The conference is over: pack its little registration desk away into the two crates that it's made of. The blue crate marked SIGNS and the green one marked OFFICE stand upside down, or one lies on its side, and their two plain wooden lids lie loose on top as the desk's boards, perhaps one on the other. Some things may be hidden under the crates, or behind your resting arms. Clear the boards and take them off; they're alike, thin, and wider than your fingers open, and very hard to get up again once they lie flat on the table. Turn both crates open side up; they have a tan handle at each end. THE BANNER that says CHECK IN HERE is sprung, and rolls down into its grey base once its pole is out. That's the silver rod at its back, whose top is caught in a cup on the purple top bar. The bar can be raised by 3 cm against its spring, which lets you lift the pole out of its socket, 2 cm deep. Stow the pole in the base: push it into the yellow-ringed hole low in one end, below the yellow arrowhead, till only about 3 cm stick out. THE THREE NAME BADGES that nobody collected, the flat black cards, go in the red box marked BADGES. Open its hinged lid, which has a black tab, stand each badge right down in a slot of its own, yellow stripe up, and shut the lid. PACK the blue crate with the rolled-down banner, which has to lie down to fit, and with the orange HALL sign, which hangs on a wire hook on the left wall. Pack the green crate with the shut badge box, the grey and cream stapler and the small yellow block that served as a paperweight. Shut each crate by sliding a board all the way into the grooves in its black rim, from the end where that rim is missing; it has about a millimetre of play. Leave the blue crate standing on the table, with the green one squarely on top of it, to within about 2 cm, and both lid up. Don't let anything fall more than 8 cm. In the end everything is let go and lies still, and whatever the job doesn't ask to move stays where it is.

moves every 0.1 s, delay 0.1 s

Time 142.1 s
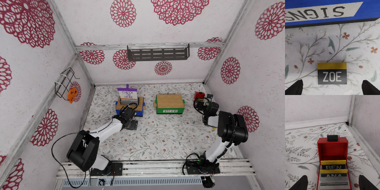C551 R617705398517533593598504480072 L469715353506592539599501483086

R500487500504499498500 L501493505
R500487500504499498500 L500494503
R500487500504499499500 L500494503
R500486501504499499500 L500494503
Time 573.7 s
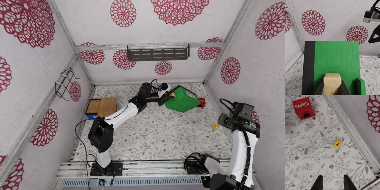C551 R617671335528582550586501450031 L543650367597514518515518403022

L507506470541514506490
L506508470541514505490
L506508471541514504490
L505507471542514503490
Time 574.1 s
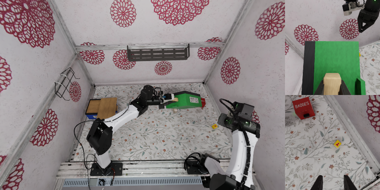C551 R617671335528582550586501450031 L546650358599514508499558418022

L505507470542514502490
L504506470542514501490
L503506470542514501490
L502506471541513500490
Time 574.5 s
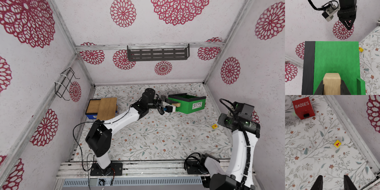C551 R617671335528582550586501450031 L547651351599513501490582443022

L501507472541513499490
L500514475539512498490
L500519478536511498490
L500537484527509499490
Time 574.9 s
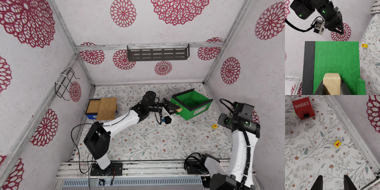C551 R617671335528582550586501450031 L548652344599512495487597479022

L501552489520507499490
L501566494512505499490
L503578498507503499490
L504586500503502500490
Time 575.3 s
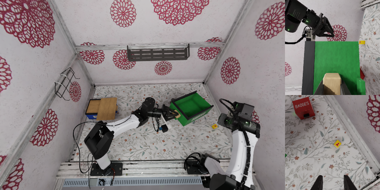C551 R617671335528582550586501450031 L547667341599512492487599495022

L504587499
L503582499
L502577499504501498490
L501552498504501497490
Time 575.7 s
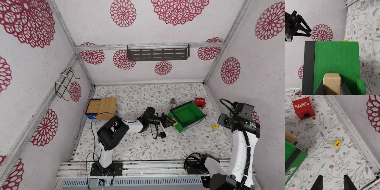C551 R617671335528582550586501450031 L548694342599514491485599494022

L499529496503501498490
L499508496503501498490
L499503496503501498490
L498508496
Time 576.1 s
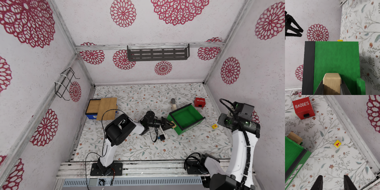C551 R617671335528582550586501450031 L548699342599512491488599497022

L498510496
L498512496
L498512496
L498513495
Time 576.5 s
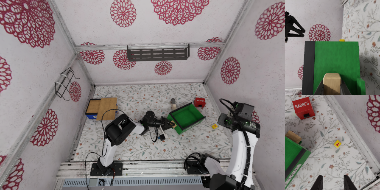C551 R617671335528582550586501450031 L548698342599511491489599498022

L498513495
L498513496
L498513496498501502490
L498513496498501502490
L498513496498501502490
L498513496498501502490
L498514496498501503490
L498514496498501503490
L498514496498501503490
L498514496498501503490
L498514495498501503490
L498514496497501503490
L498514496497501503490
L498514496497501503490
L498513496497501503490
L498514496497500503490
L498520495497501503490
L497532494497502503490
L497537494497503502490
L497533494497503503490
L497522494498502502490
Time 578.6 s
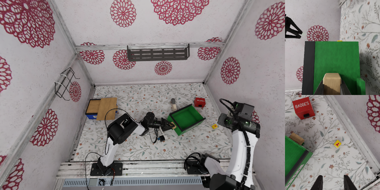C551 R617671335528582550586501450031 L548705341599512489487599497022

L497509496
L498507497
L497509497
L497510497
